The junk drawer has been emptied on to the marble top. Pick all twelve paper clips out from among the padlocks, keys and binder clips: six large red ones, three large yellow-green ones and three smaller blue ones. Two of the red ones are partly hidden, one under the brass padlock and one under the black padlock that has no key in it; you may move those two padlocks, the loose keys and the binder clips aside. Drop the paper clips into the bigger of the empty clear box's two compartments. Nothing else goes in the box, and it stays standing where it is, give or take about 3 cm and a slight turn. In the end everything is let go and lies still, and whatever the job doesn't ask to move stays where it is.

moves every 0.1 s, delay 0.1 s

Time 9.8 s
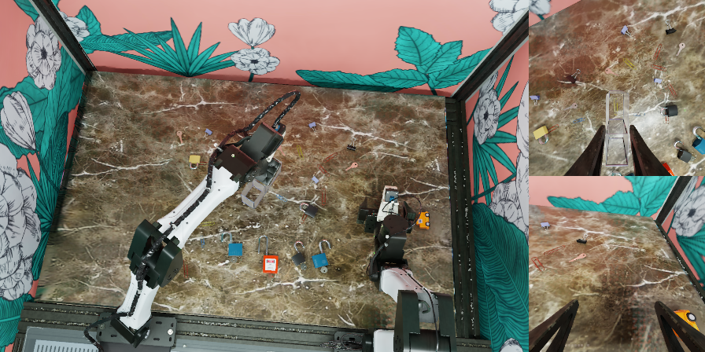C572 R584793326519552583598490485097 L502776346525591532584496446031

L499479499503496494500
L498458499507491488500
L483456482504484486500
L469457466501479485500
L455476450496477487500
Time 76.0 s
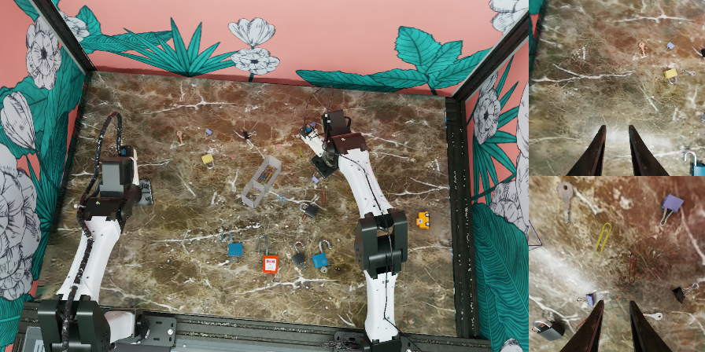C572 R543799354490598517578497563032 L421778331500588548600495508029

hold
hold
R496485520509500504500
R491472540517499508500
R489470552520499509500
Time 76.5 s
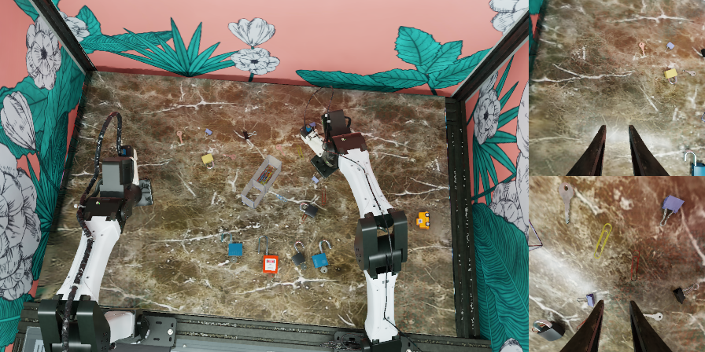C572 R542798356488597519577497563032 L421778331500588548600495508029

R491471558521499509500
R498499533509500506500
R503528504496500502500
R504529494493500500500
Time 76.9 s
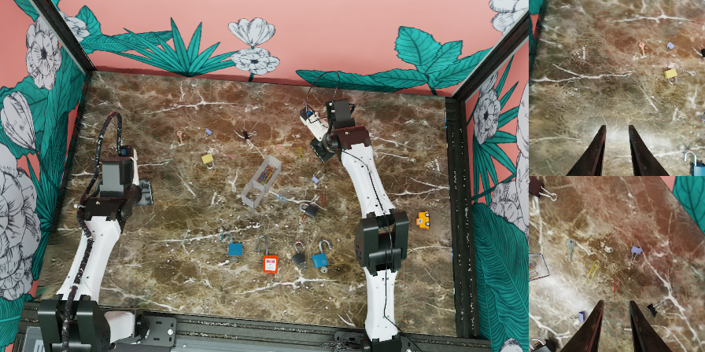C572 R541795366482594530577495563032 L421778331500588548600495508029

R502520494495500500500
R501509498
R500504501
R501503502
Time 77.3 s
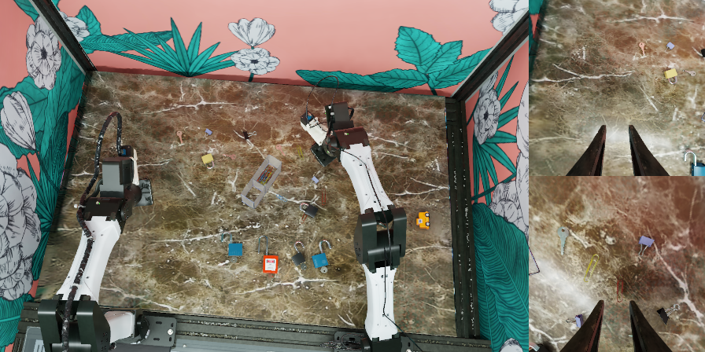C572 R541798365482595527577496563032 L421778331500588548600495508029

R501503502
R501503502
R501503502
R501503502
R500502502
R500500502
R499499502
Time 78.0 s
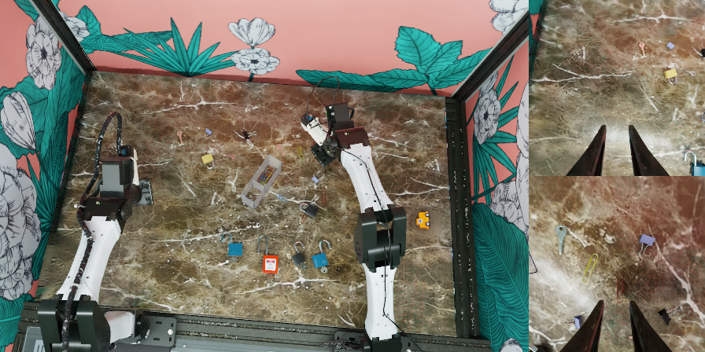C572 R541799365482595526577497563032 L421778331500588548600495508029

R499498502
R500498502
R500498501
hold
